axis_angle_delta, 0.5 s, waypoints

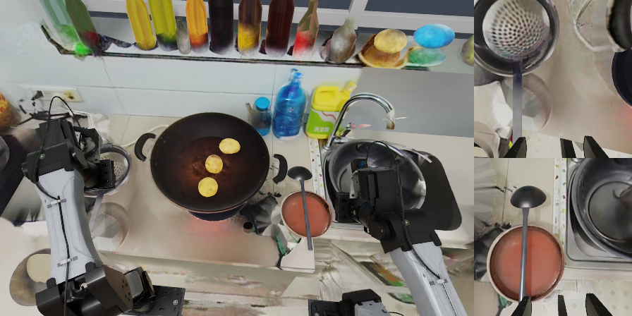R 244 -236 230, 59 5 -80, 8 -100 0, 46. L 241 394 252, 40 9 -91, 23 -97 1, 48. Camera -107 22 905, 57 4 -82, 8 -100 1

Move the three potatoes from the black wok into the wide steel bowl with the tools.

right position: -0.6 6.4 -9.9; rotation: -0.01 -0.98 -0.20 8.0; gripper: 4.5
left position: -1.9 5.4 -8.3; rotation: -0.05 0.18 0.98 8.1; gripper: 4.8
